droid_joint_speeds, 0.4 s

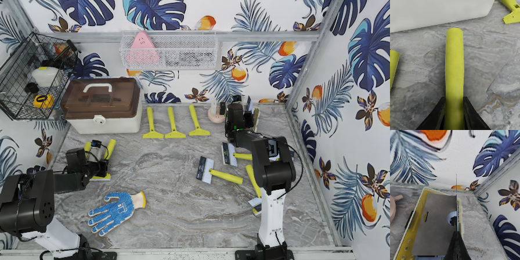R joints 10 121 78 18 37 -14, 574 -309 120, 80 -48 -35, -29 -83 48, 1. L joints 9 95 33 20 14 14, 386 327 25, 74 -12 -66, -17 -98 -1, 23. Camera -128 -61 883, 62 -1 -78, -1 -100 0

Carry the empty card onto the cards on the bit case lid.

[0.04, 0.12, 0.00, 0.18, 0.14, -0.30, 1.00, -0.01, -0.01, 0.01, -0.02, 0.00, -0.01, 1.00]
